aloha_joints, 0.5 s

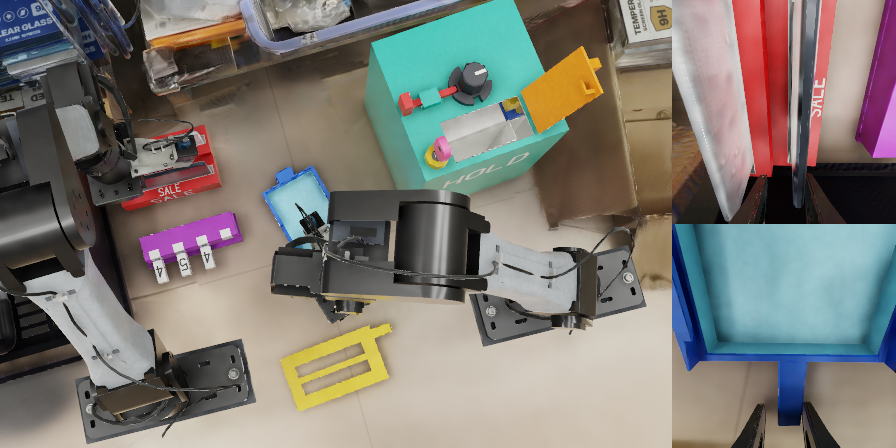R joints 72 132 42 -1 0 53, 81 -5 15, 0 0 -100, 31 -95 0, 28. L joints 3 121 52 -19 0 92, 308 267 84, 4 0 -100, -100 -2 -4, 27. Camera -8 36 1157, 16 -4 -99, -23 -97 0
[0.054, 2.105, 0.908, -0.339, 0.003, 1.609, 0.30, 1.251, 2.296, 0.740, -0.016, -0.002, 0.932, 0.30]

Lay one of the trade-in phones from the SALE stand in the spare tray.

[0.043, 2.150, 0.918, -0.347, -0.013, 1.598, 0.28, 1.251, 2.294, 0.740, -0.016, -0.002, 0.932, 0.30]
